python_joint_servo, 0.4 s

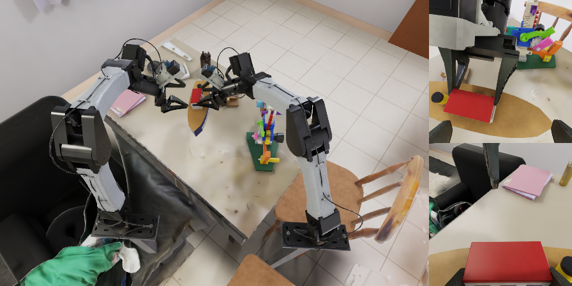R joints 29 130 109 -21 -51 -35, 437 85 169, 3 90 -43, 100 -4 -1, 70. L joints -4 102 89 -53 57 62, 383 139 229, 16 -85 -50, -98 -18 0, 91. Camera -189 0 857, 53 3 -85, 5 -100 -1
right.servo_j([0.512, 2.270, 1.897, -0.367, -0.882, -0.606])
right.gripper.move(0.070)
left.servo_j([-0.077, 1.781, 1.545, -0.919, 0.989, 1.081])
left.gripper.move(0.091)

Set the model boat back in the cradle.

right.servo_j([0.486, 2.204, 1.858, -0.405, -1.106, -0.686])
right.gripper.move(0.029)
left.servo_j([-0.078, 1.779, 1.545, -0.918, 0.989, 1.081])
left.gripper.move(0.092)
